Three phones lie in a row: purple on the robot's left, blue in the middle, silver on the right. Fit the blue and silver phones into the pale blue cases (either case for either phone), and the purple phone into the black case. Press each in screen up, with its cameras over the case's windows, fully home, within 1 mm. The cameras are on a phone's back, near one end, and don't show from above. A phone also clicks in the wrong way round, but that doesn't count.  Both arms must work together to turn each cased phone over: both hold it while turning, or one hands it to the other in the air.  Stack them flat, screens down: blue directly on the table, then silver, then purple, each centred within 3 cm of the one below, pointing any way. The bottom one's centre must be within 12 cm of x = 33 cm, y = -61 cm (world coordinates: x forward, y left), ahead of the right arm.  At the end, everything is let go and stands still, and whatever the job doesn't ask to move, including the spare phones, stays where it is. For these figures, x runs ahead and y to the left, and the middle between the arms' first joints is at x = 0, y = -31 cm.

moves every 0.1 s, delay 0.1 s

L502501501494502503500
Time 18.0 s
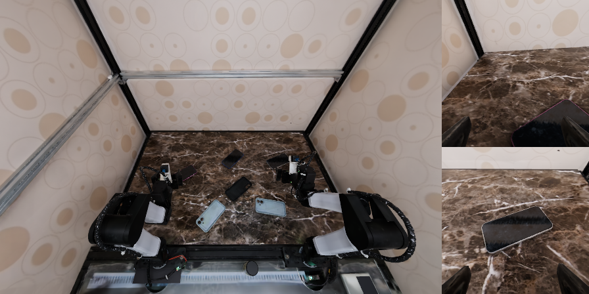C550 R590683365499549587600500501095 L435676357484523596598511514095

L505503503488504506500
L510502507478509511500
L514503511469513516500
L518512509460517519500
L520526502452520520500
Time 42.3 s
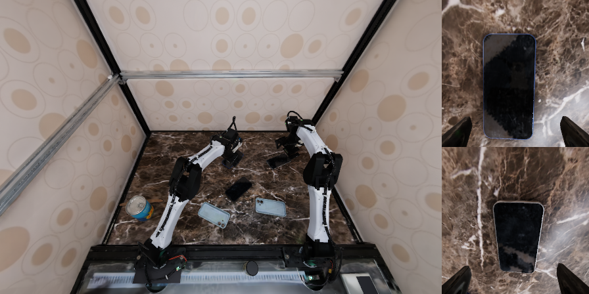C550 R595684391500600507540506409094 L519690386525592531575501434094

L506481507504501495500
L505483505503501496500
L503487503503500498500
L501489502
L501490502
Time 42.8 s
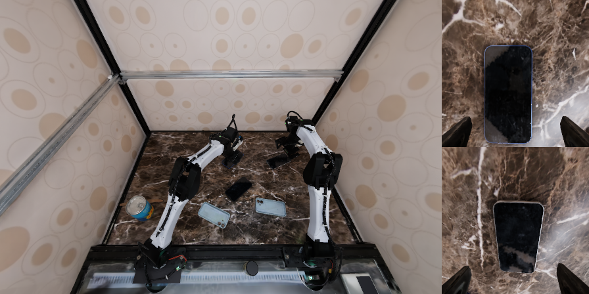C550 R595684391500600507540506409094 L520688388529590532575499433094

L501490501
L500491501
L500493500
L499494500
L499495500
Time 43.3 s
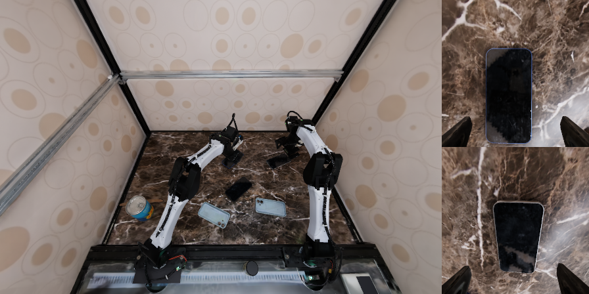C550 R595684391500600507540506409094 L521686388530589533575500433094

L499497499
hold
L499503499
L500504498
L500504498
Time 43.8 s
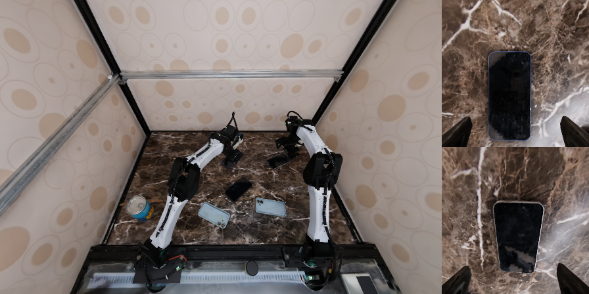C550 R595684391500600507540506409094 L521684389530589534575500434094

L500504498
L499504499
L499504499
L500504499
L500504498
R501509504 L503511504499501499500
R502518509 L506518511499502497500
R502530501494500499500 L508529516498502498500
R502537492489500499500 L509541521
R501531489489500500500 L505545519498501501500
R501522490490500500500 L502542515498500502500
R501511497496500500500 L502530511
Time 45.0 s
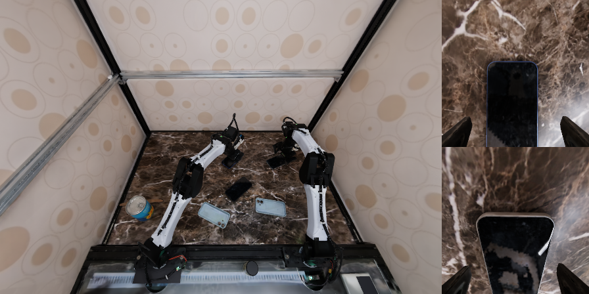C550 R595697391500600497541497409094 L523693393531589533575499433094

R501506502500500500500 L502522508500500501500
R501503501 L500517506
R501503500 L500517505
R501503497 L501517505
R501502496 L501517505
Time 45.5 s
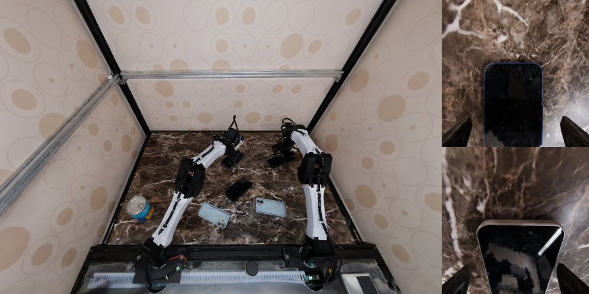C550 R595698392500600499541499409094 L524694394531589534575499433094

R501503496 L500517504
R501502496 L500517504
R501501497 L499516502
R501501497 L499510502
R501501497 L499502502
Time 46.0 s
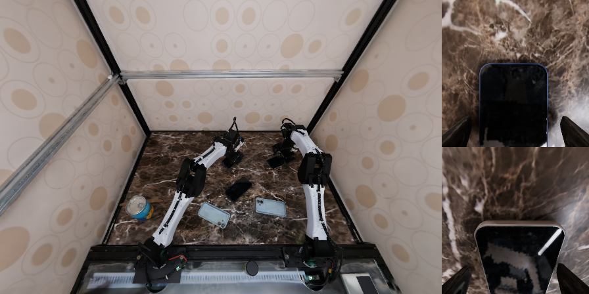C550 R595699392500600498541498409094 L524699395530589533575499433094

R501500498 L500497502
L500498502
R500498500
R500498500
R499498500
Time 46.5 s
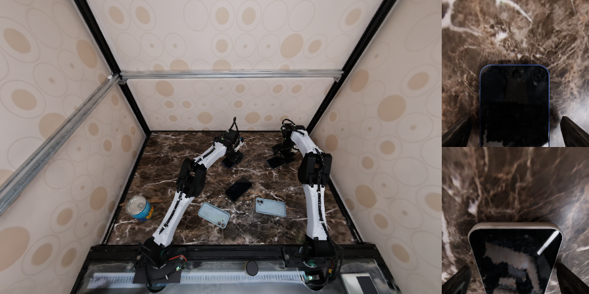C550 R595699391500600497540497409094 L524698396531589533574500433094

R499498500
R500498500
R500498500
R500498500
R499498501501500500460 L500501499499501500460
R499498501500500500460 L500501499499500500460
R500498500500500500460 L499501499499500501460
R500498501501500500461 L499501498499500501460
